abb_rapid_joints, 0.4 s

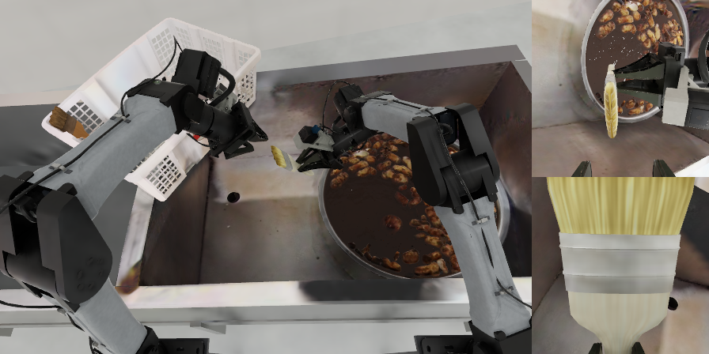R joints 18 149 112 -48 -61 -87, 423 -8 4, -23 85 -48, 96 28 4, 19. L joints -19 108 91 -48 27 -40, 399 82 149, 21 -54 -81, 20 -79 58, 39. Camera 1 -2 693, 49 10 -86, 0 -99 -12
T_ROB_R: MoveAbsJ [18.1,148.8,112.0,-47.9,-61.3,-86.6], vmax, fine, tool0;
T_ROB_R: g_MoveTo 19.2;
T_ROB_L: MoveAbsJ [-19.1,108.0,90.9,-48.0,26.5,-40.2], vmax, fine, tool0;
T_ROB_L: g_MoveTo 38.8;

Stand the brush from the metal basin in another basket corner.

T_ROB_R: g_MoveTo 0.0;
T_ROB_L: MoveAbsJ [-22.5,114.9,90.0,-42.2,24.1,-43.3], vmax, fine, tool0;
T_ROB_L: g_MoveTo 38.1;
